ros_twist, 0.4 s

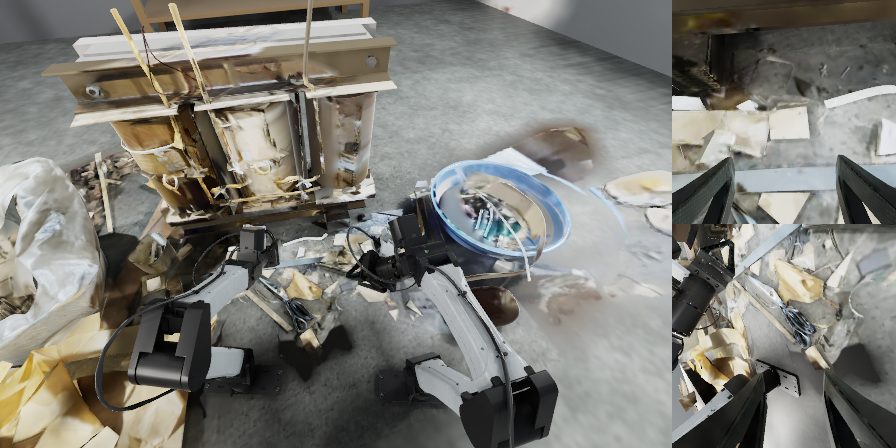R 205 -60 208, 16 68 -71, -9 -71 -70, 40. L 352 236 85, 69 13 -71, 17 -98 -1, 67. Camera -126 -25 829, 63 3 -78, 4 -100 -1

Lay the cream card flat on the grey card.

right_twist: {linear: {x: 0.001, y: 0.000, z: 0.000}, angular: {x: 0.00, y: 0.00, z: 0.00}}
right_gripper: {position: 0.040}
left_twist: {linear: {x: 0.019, y: -0.014, z: -0.036}, angular: {x: 0.00, y: 0.02, z: -0.01}}
left_gripper: {position: 0.068}
